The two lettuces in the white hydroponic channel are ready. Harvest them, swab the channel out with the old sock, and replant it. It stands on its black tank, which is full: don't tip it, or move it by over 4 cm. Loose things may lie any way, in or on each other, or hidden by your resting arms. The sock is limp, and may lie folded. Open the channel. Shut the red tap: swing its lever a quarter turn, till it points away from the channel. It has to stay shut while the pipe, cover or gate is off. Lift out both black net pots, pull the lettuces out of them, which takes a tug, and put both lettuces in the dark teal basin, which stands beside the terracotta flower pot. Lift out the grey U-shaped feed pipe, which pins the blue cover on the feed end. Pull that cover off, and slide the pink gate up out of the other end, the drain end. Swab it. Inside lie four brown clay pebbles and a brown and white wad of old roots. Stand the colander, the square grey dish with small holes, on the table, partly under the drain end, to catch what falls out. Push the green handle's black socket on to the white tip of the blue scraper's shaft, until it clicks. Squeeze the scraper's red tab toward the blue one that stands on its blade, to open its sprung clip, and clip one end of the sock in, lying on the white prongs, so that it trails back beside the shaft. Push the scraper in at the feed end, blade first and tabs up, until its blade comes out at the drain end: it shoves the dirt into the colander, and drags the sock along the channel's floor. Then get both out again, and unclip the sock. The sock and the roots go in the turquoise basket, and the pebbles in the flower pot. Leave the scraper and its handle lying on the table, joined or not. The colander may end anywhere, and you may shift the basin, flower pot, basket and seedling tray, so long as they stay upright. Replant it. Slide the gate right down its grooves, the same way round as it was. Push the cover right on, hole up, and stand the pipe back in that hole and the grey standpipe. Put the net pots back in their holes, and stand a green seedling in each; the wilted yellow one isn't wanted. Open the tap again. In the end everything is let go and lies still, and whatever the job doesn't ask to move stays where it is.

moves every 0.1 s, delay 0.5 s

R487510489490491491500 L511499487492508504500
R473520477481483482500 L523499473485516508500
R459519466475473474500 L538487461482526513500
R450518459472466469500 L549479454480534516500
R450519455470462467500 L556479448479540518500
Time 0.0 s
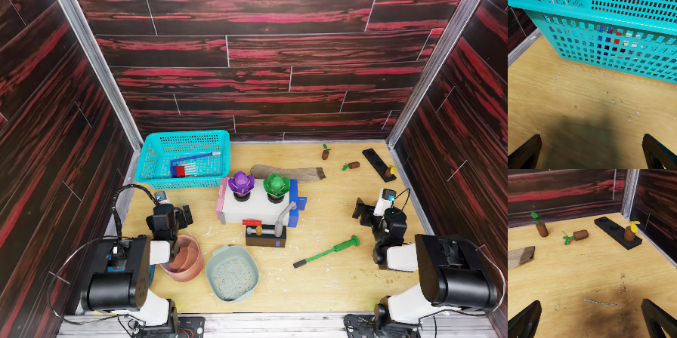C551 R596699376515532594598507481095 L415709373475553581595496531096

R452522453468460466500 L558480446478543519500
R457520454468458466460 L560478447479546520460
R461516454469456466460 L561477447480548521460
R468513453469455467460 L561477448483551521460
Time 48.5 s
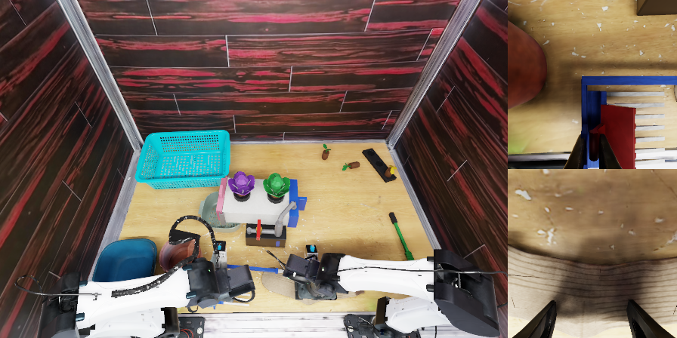C551 R535718307499599513600502499065 L467704308496593537600505497015

R504502498 L501494505503498499490
R504502498 L501494504503498500490
R504502498 L501495504503498500490
R504502498 L501495503
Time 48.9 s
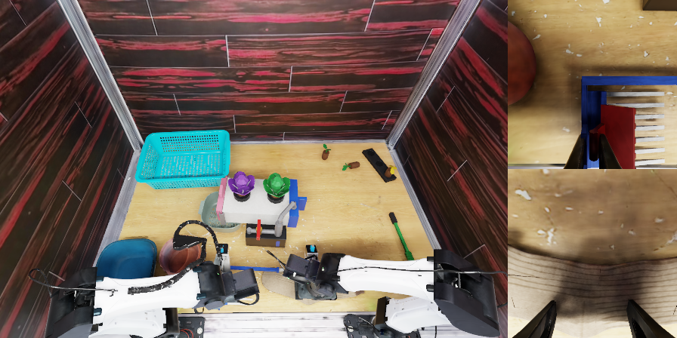C551 R535718307499599513600502499065 L468707309497592538600504498015

R504502498 L501495502
R504502498 L502496501
R504502498 L501497500
R504502498
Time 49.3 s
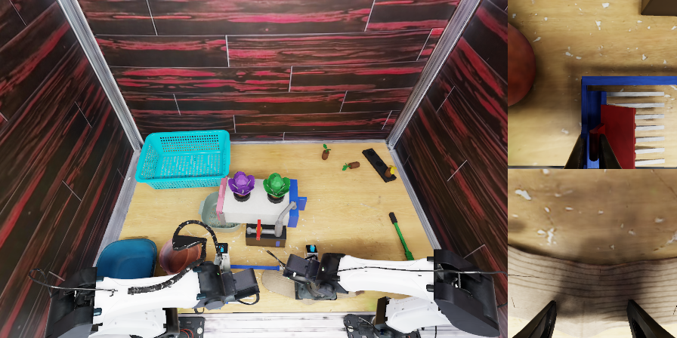C551 R535718307499599513600502499065 L468707309496592540600504500015

R504502498
R504502498
R504502498
R504502498
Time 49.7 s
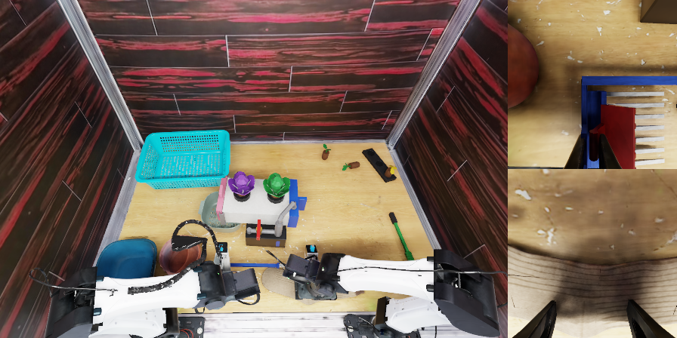C551 R535718307499599513600502499065 L468705310496591541600503501015

R504502498 L505503505500502497490
R504502498 L510505509501504494490
R504502498 L510509512501505493490
R504502498 L506514513501504493490
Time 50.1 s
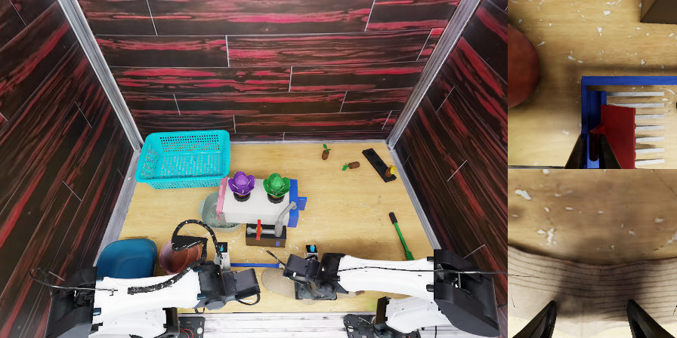C551 R535718307499599513600502499065 L468705310496591541600504501015

R504502498 L502518509500503495490
R504502498 L501518505500503496490
R504502498 L501517501499503497490
R504502498 L500516499498502498490
R504502498 L500512498498501498490
R504502498 L500509498
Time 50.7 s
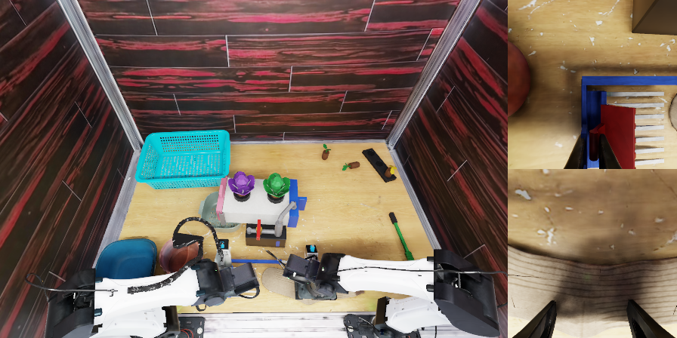C551 R535718307499599513600502499065 L469708314500590543600500499015

R504502498 L499509498
R504502498 L498508497
R504502498 L498508497
R504502498 L498508497
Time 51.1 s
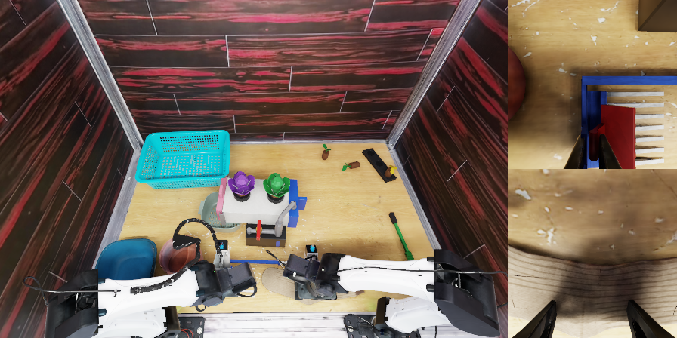C551 R535718307499599513600502499065 L469710315502590544600499498015

R504502498 L497508497
R504502498 L497507497
R504502498 L496506497498501502490
R504502498 L496506497498501502490
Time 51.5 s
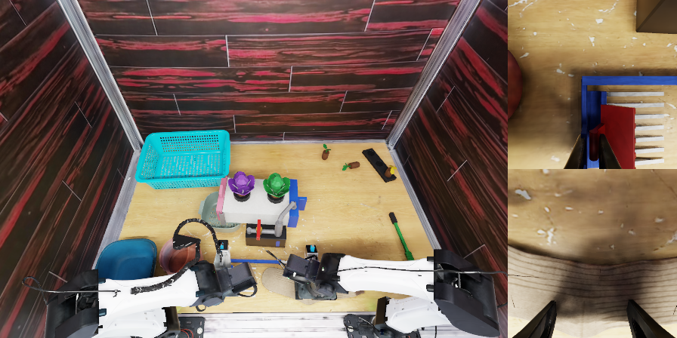C551 R535718307499599513600502499065 L469711315503590544600498498015

R504502498 L496506497498501502490
R504502498 L496504497498501502490
R504502498 L496503497498500502490
R491500500501502501500 L496503497498500502490
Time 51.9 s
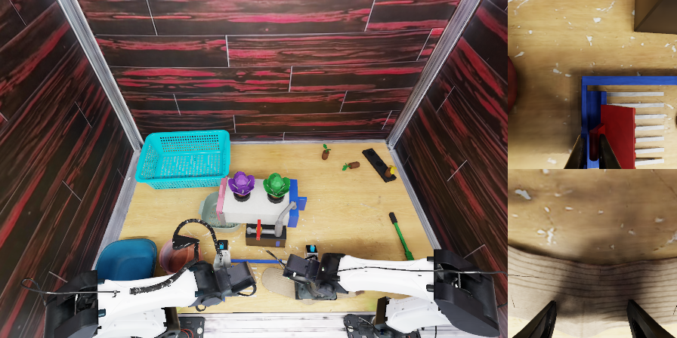C551 R535718307499599513600502499065 L470711315504590544600496498015

R479499503502504504500 L496503497498500502490
R474499503502503504500 L496503497
R472500504502502504500 L497503497
R471500505502501504500 L497503497
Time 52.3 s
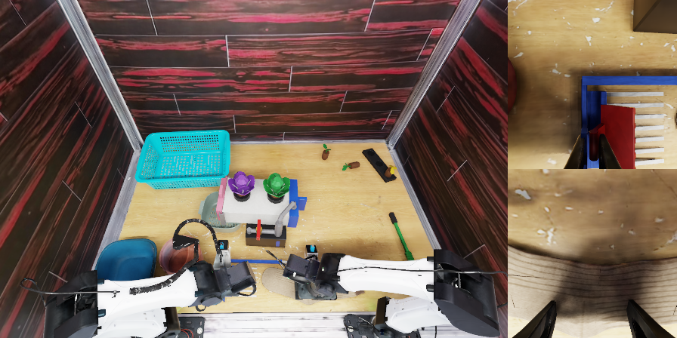C551 R535718307499599513600502499065 L470711315505590544600496497015

R471500506503500504500 L497503497
R470500506503500505500 L497503497
R470500506503500505500 L497503497
R476500506503500505500 L497503497
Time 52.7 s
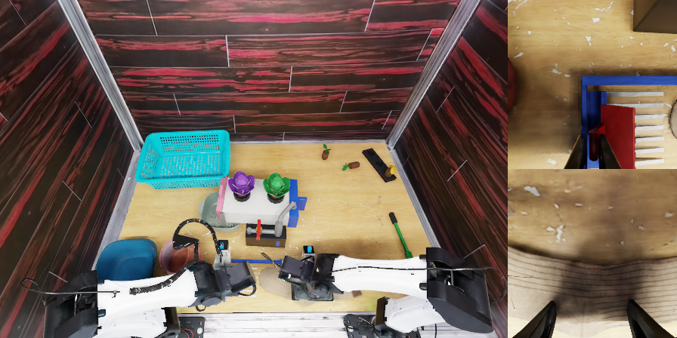C551 R531718306500599512600500497065 L470711315505590544600496497015

R482500506503500505500 L497503497
R487501506503500505500 L497503497
R487500506503500505500 L497503497
R488500506503500505500 L497503497
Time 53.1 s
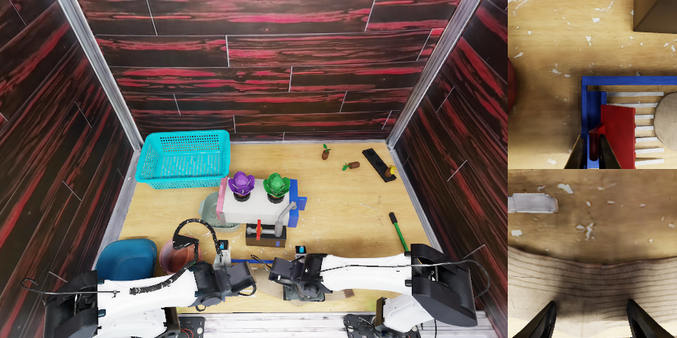C551 R526718306501599512600500497065 L470711315505590544600496497015

R488500506503500505500 L497503497
R488500506503500505500 L497503497
R488500506503500505500 L497503497
R488500506503500505500 L497503497
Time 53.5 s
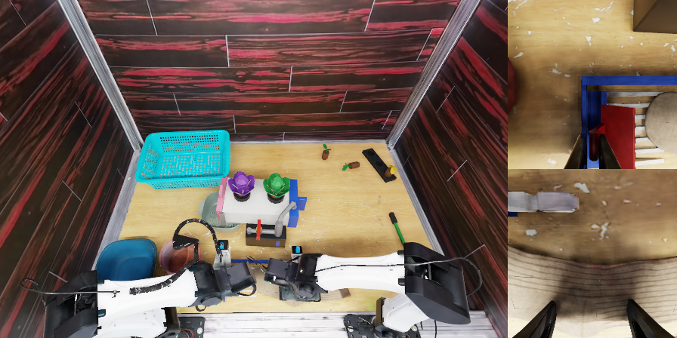C551 R524718306500599512600500496065 L470711315505590544600496497015

R488500506503500504500 L497503497
R488500506503499504500 L497503497
R488500506503499505500 L497503497
R488500506503499505500 L497503497
R491493506505501503500 L497503497
R494485505506502502500 L497503497
R495480505506501503500 L497503497
R496477507505500504500 L497503497
R505480510506499505500 L497503497
R513483511506499506500 L497503497
R521489511505499506500 L497503497
R528494512504499504500 L497503497
R516500512505499504500 L497503497
R502504511505499505500 L497503497
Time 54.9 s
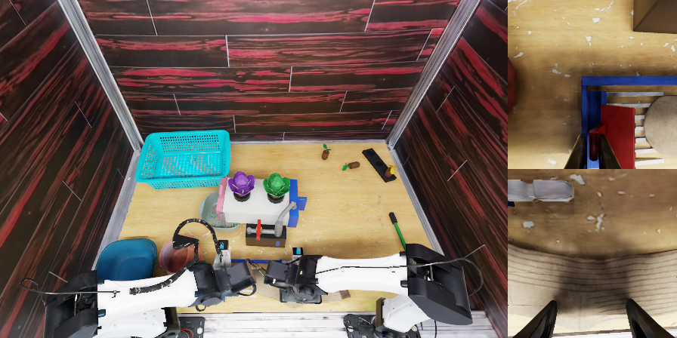C551 R524716304502599512600499496065 L470711315505590544600496497015

R494508510505499504500 L497503497
R491510510505499505500 L497503497
R494508509504499503500 L497503497
R497505507503499502500 L497503497
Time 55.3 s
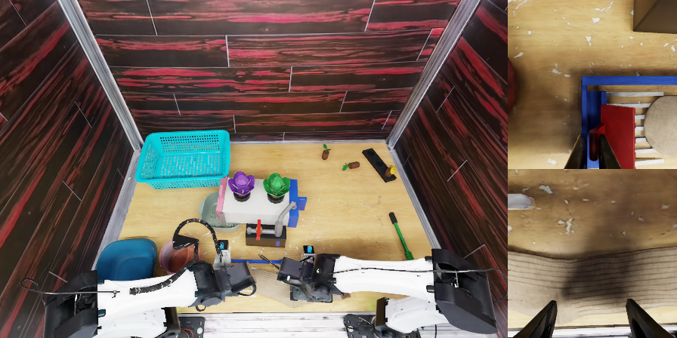C551 R533714305499599512600502494065 L470711315505590544600496497015

R499505506502499501500 L497503497
R501506505 L497503497
R500506505 L497503497
R500506505 L497503497
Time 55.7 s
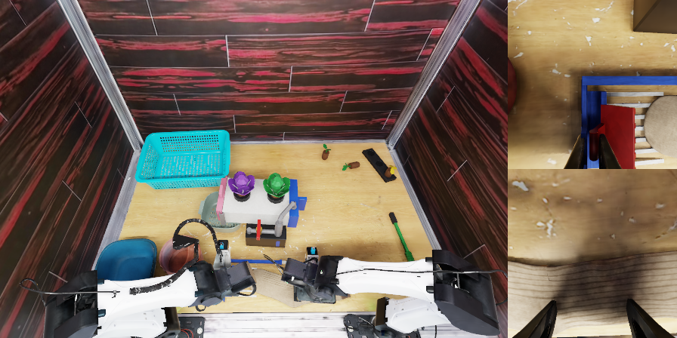C551 R534718305499599512600502495065 L470711315505590544600496497015

R488503508503499504500 L497503497
R475500510504499509500 L497503497
R471500510504499508500 L497503497
R468500510504500507500 L497503497
R465500510504500508500 L497503497
R465501509504500508500 L497503497
R465500509505500508500 L497503497
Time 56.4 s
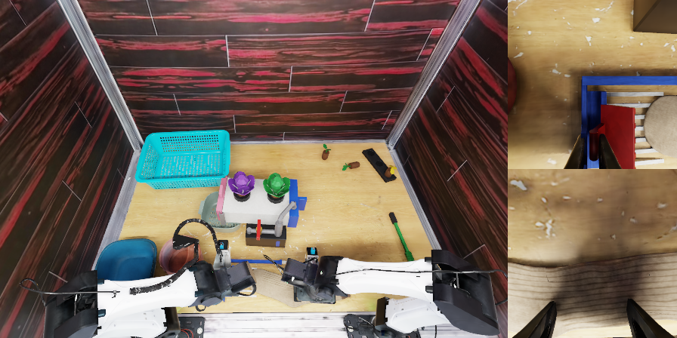C551 R534718305500599512600501495065 L470711315505590544600496497015

R464500508505500507500 L497503497
R467500508505499507500 L497503497
R471500508504500507500 L497503497
R481502508504500505500 L497503497
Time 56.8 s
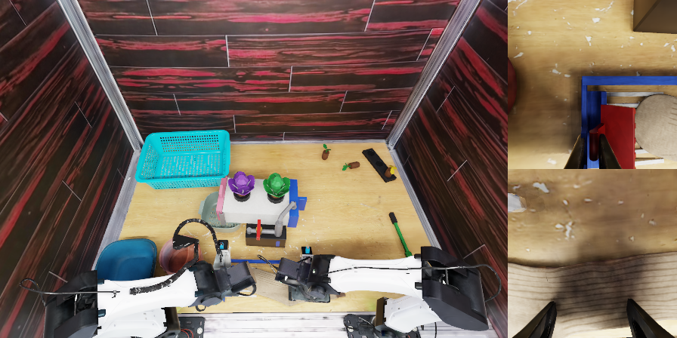C551 R529718305500599512600501495065 L470711315505590544600496497015

R487502508504500504500 L497503497
R489502507504500504500 L497503497
R489502507503500504500 L497503497
R489502507504500504500 L497503497
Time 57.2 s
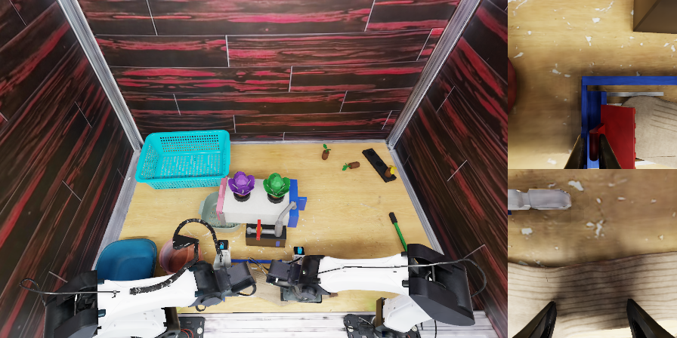C551 R524718305499599513600501495065 L470711315505590544600496497015

R488502508504500504500 L497503497
R488502508504500504500 L497503497
R488502508504500504500 L497503497
R488502508504500504500 L497503497
R488502508504500504500 L497503497
R488502508504500504500 L497503497
R488502508504500504500 L497503497
R488502508504500504500 L498503497
R488502508504500505500 L499503497
R488502508504500504500 L499503497498500502538
R488502508504500504500 L499503497498500502538
R488502508504500504500 L497503497498500502529
R488502508504500504500 L497501497
R488502508504500504500 L498499498
